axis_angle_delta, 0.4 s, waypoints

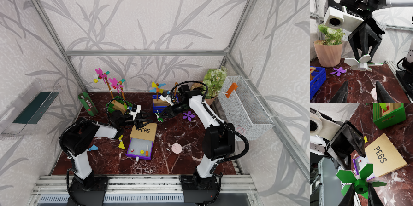R 306 -101 243, -6 81 -58, 64 -42 -65, 20. L 304 -33 224, 9 -99 11, -99 -7 12, 40. Camera -134 -61 878, 65 0 -76, -1 -100 0

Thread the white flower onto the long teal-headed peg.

right gripper: 0.0
left position: 0.0 -0.2 -0.2; rotation: -0.04 0.83 -0.56 4.6; gripper: 4.1
